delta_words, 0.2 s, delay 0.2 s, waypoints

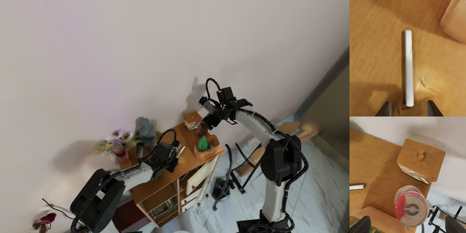R 147 702 547, -45 81 37, 63 0 77, 83. L -32 822 385, 36 77 53, 82 0 -57, 39. Camera 866, -2 78 63, 100 3 0

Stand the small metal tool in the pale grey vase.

R left 7 down 26 away 12 cw 2 close 1 L right 6 down 38 away 10 tipaway 0 close 1
